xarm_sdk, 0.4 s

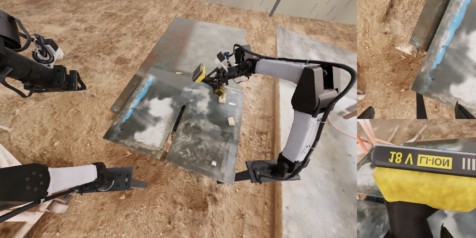R 448 -113 170, 4 92 -38, 97 -13 -20, 44. L 272 428 316, 43 0 -90, 4 -100 1, 82. Camera -48 83 648, 49 -5 -87, -5 -100 2
right.set_servo_cartesian([448.0, -113.0, 169.9, -151.9, -64.3, 56.9])
right.set_gripper_position(406)
left.set_servo_cartesian([272.1, 428.0, 316.5, 179.2, -25.2, 2.5])
left.set_gripper_position(760)

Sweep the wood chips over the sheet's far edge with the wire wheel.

right.set_servo_cartesian([384.0, -127.9, 222.7, -141.8, -70.4, 47.9])
right.set_gripper_position(0)
left.set_servo_cartesian([272.1, 428.0, 316.3, 179.1, -25.1, 2.5])
left.set_gripper_position(763)
